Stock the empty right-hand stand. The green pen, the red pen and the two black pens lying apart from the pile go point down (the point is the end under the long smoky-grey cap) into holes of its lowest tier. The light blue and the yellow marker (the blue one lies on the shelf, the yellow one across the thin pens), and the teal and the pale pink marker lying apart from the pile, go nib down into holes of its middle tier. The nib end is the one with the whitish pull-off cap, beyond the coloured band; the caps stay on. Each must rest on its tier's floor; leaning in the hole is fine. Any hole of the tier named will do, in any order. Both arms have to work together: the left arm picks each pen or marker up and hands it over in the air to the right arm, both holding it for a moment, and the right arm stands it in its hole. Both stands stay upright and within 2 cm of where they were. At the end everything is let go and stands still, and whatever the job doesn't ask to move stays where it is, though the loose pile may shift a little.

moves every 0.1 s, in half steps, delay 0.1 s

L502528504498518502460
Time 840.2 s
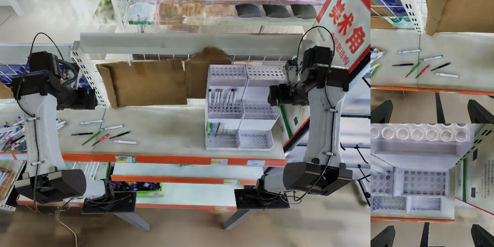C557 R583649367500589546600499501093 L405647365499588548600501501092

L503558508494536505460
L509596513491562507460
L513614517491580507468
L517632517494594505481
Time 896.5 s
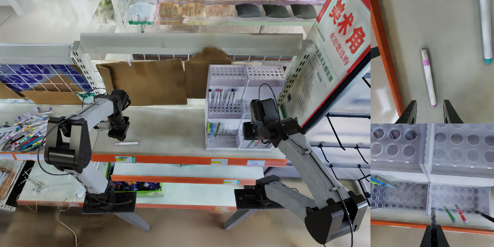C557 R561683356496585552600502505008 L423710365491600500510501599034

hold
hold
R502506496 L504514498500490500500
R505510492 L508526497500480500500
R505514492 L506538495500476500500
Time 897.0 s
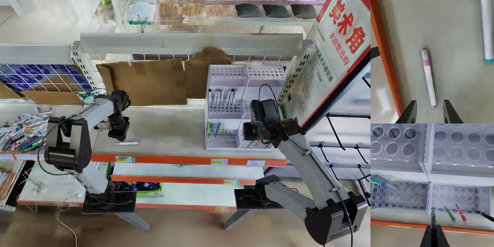C557 R561684356496585552600502504008 L423711365491600499509501600034

R502514496 L506542497500476500500
R500516500 L506540497500482500500
R500516500 L504538496500488500500
R500518500 L504532498500494500500
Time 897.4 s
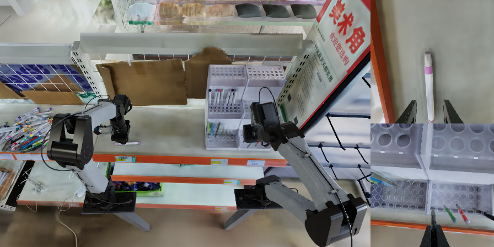C557 R561686356496585552600502504008 L423718364491600498499502600034

R500518502 L504528498
R500518502 L504524498
R500518504 L504520498
R500514502 L504512500
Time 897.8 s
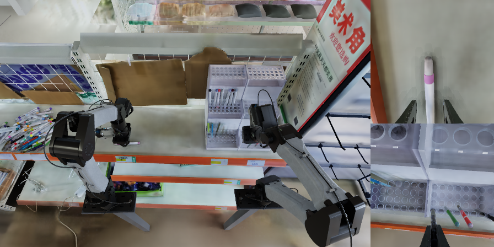C557 R561689356496585553600502504008 L423723364491600498498502600034

R500508500 L504506500
R500504500 L504502500
L504502502
L504502502
L504500502
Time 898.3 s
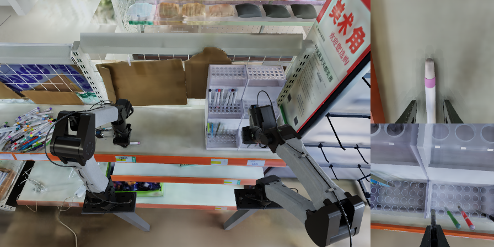C557 R561690356496585552600502504008 L423724364491600498498502600034

L504500500
hold
hold
hold
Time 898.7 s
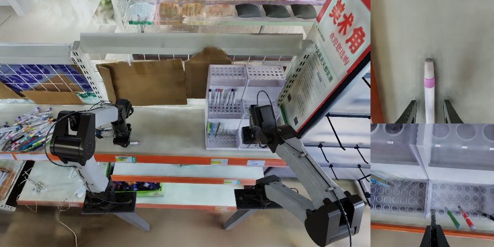C557 R561691356496585552600502504008 L423724364491600498497502600034

R500514500 L502500500500500500465
R500528500 L502500500500500500465
R500540498 L500500500500500500490
R500542498 L500500500500500500491
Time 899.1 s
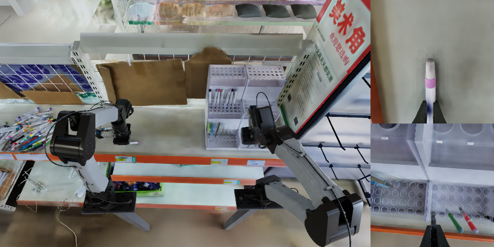C557 R561693357496585552600502504008 L423724364491600498496502600009

R500536498 L500500500500500500491
R500534496 L500500500500500500491
R500526498
R500520500
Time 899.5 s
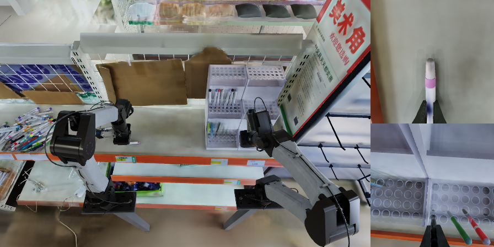C557 R561699357496585552600502504008 L423724364491600498496502600009

R500512500498500500518
R500508498500500500518
R500504498500502500514
R500504498
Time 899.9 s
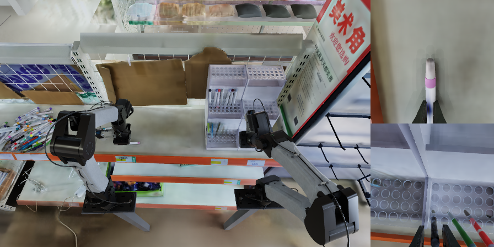C557 R561701357496585552600502504024 L423724364491600498496502600009

hold
hold
R501476492 L500470500
R499452484 L500440500
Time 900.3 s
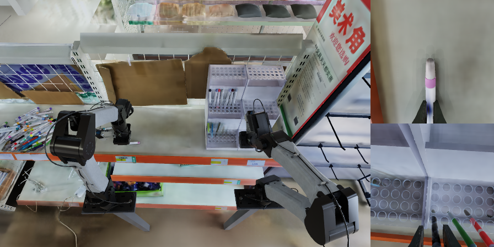C557 R561701357496586551600502504025 L423724363491600497496502600009

R485408483506500504500 L513394507507502493491
R470368495515498511500 L526356530521502486491
R433362510518496524510 L564346527531504465491
R400372520519494534510 L595354514534508449491
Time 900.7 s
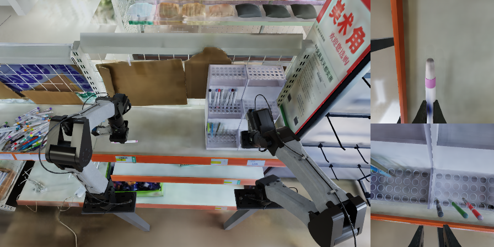C557 R558690352493587549600504507027 L424710361493600495497505600009

R372392517514492543500 L623366496526514434491
R361408508510492547500 L637370490518516425491
R349422501510492551500 L642380486507518422491
R344430493508492553500 L642388480499520422491
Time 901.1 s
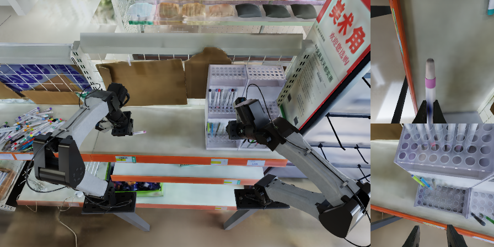C557 R537675355472578555596522518034 L440692360521598504503495600009

R345440485506492553500 L626402481494520431491
R347450481506494551500 L608414481491518441491
R349458477504494549500 L573438490493510459491
R353470478504496545500 L544458498498506474491
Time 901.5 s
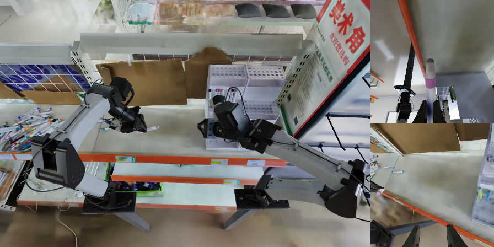C557 R508666352444562555582547531034 L457681356549587497511498599009

R363490486501496536500 L524468502501502484491
R368508493499496530500 L516472503503502488491
R391526511498500518500 L514474503503502490491
R406536524499502510500 L512474505503500492491
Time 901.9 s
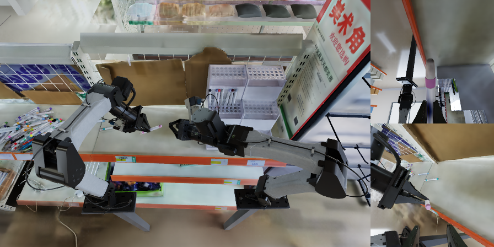C557 R482662350427544553566564538034 L460680356554584495512499599009

R429530532 L510480505502500494491
R441514533 L506488502
R462486523501502506500 L502494500
R477472516503502508500
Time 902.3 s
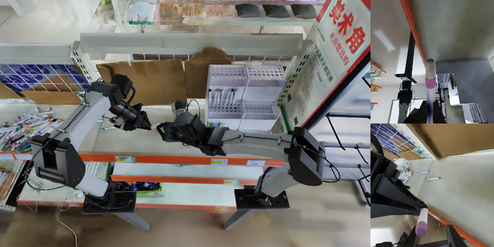C557 R471672354427545552566565537034 L461677356557582496512497599009

R485468509503502508500
R487472507503502506500
R487472507501502506500
R487472507501502506500
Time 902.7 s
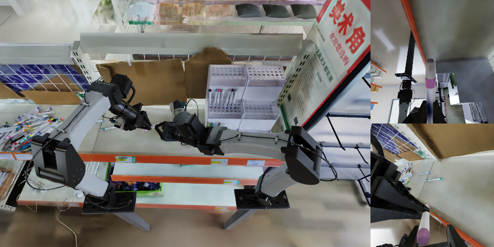C557 R470671355427544552566566537034 L461677356557582496512497599009

R492480505
R498494504
hold
hold
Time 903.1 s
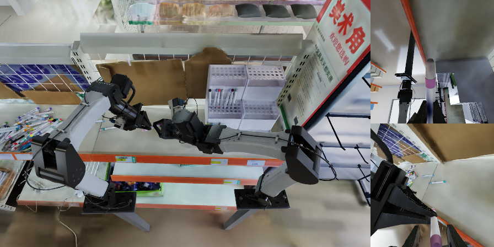C557 R469668355426542553564567537034 L461677356557582496512497599009

hold
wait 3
R500500500500500500466
R500500500500500500466
R500500500500500500490
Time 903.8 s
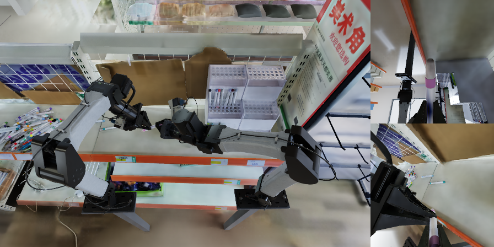C557 R469668356426542553565567537010 L461677356557582495512497599009

R500498500500500500492
R500498500500500500492
R500498500500500500492
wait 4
L500502500500500500526
L500502500500500500526
L500502498500500500518
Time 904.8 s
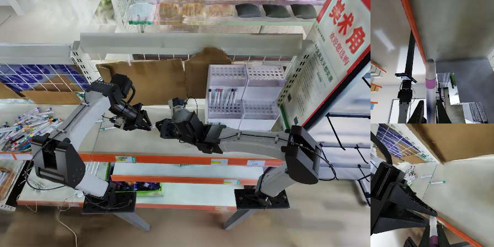C557 R469668356426542553564567537009 L461677356557582495512497599025

hold
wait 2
R530492499499504492492 L474494502
R562482499495508486492 L447484506500500502500
R602450501494516481492 L415496529507494513500
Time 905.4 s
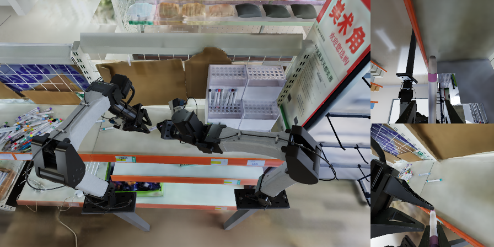C557 R471671355430548552569564534009 L459677355556582494511500599034

R628410509495522486492 L397510555516490521500
R641394512497524486492 L384544566515484537500
R647400512495526484492 L378564570512480547500
R651416513494526479492 L374580572508480553500
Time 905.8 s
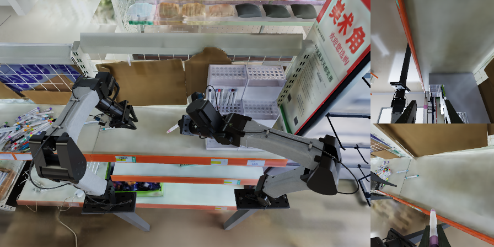C557 R494663355446564554583552521009 L444679363547588502502497600034

R651424515496524478492 L368590567499478556500
R653430519496522476492 L367600559491480557500
R653434519496518474492 L367602555487480557500
R650442525496514474492 L371596553487482553500
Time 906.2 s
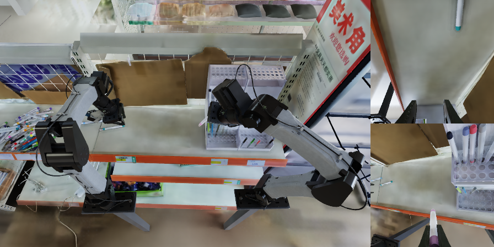C557 R523653357469577556593537501009 L426693375524597507492495600034

R646450524494510475492 L375588554490484551500
R644460532494504475492 L391568549492486545500
R639472538492500475492 L404554542495488540500
R635484546490496475492 L434528526498492528500
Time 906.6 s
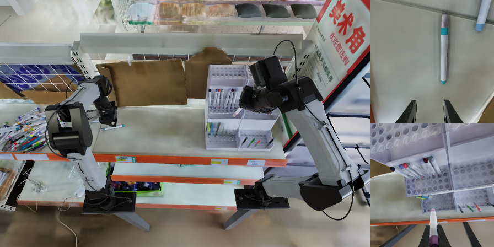C557 R552644363491583556596522483009 L410708383501600500485500599034

R634490550488492475492 L454510516500494520500
R626492551488490477492 L471498512503496512500
R618494548490490479492 L479496510503496508500
R595506540491488483492 L481498510503498506500
